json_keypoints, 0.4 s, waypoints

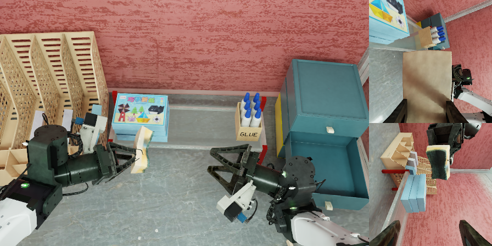R 371 -92 224, 36 93 0, -2 0 100, 77. L 361 90 249, 42 -86 -30, -20 -41 89, 47. Camera -22 -14 925, 58 -1 -82, 2 -100 2
{"right": {"points": [327.5, -203.6, 223.2, 371.6, -91.8, 174.9, 369.7, -91.4, 272.1]}, "left": {"points": [310.1, 192.6, 284.5, 354.0, 76.1, 278.9, 367.5, 103.5, 219.0]}}

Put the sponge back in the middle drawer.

{"right": {"points": [328.8, -188.4, 221.9, 327.3, -68.7, 172.1, 328.1, -68.2, 270.5]}, "left": {"points": [316.0, 173.5, 238.5, 331.1, 53.9, 244.0, 332.9, 55.7, 218.2]}}
